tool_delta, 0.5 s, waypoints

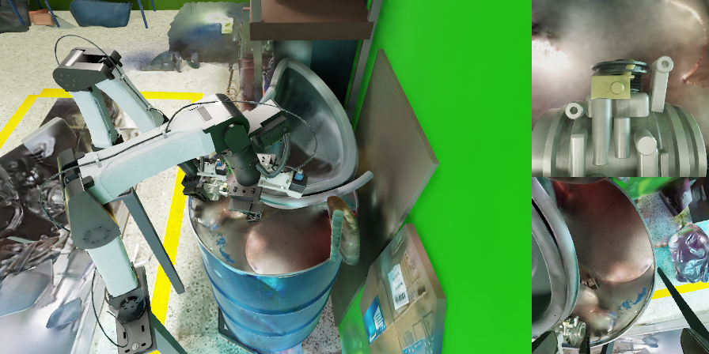R -10 568 414, 25 97 6, -24 12 -96, 91. L -183 832 645, 43 89 -11, -22 -1 -98, 92. Camera 858, 0 77 64, 100 0 0

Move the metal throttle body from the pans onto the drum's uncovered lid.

R500500500500500500501 L518501382501504500501
